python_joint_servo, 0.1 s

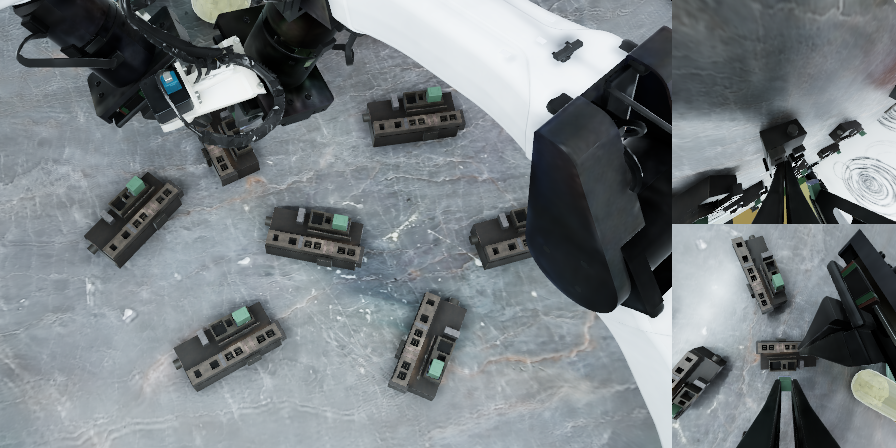R joints 40 137 122 -62 -19 -78, 358 76 75, -4 40 -92, 87 47 17, 13. L joints -13 124 91 -57 34 -39, 377 124 41, -12 -55 -83, 48 -76 43, 0. Camera -5 -1 701, 37 -1 -93, 0 -100 1
right.servo_j([0.695, 2.386, 2.135, -1.087, -0.335, -1.359])
right.gripper.move(0.013)
left.servo_j([-0.227, 2.168, 1.583, -0.987, 0.597, -0.686])
left.gripper.move(0.000)

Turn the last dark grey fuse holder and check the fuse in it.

right.servo_j([0.702, 2.393, 2.082, -1.042, -0.334, -1.361])
right.gripper.move(0.005)
left.servo_j([-0.233, 2.207, 1.556, -0.985, 0.531, -0.687])
